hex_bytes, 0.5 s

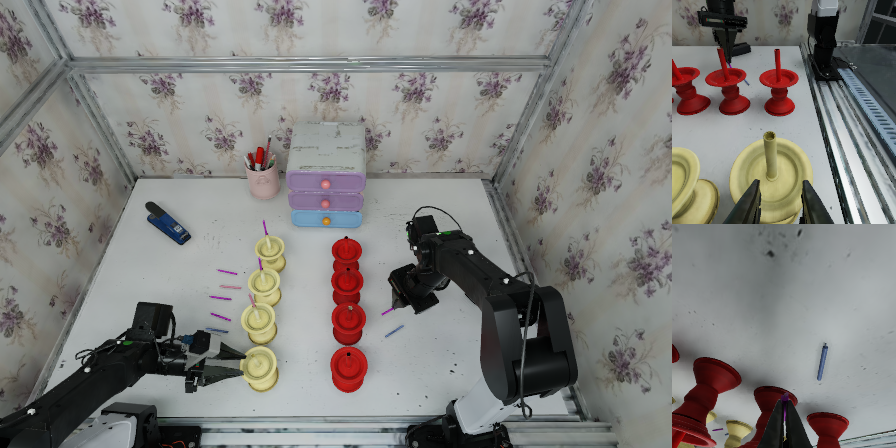R 148 792 411, -30 95 2, 48 16 -86, 3. L -186 760 263, 96 27 1, 2 -1 -100, 29. Camera 861, 1 77 63, 100 -1 0

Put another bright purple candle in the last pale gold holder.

5467E35DD9AC9FF43EFFF84180E9138177FD7DFAEB
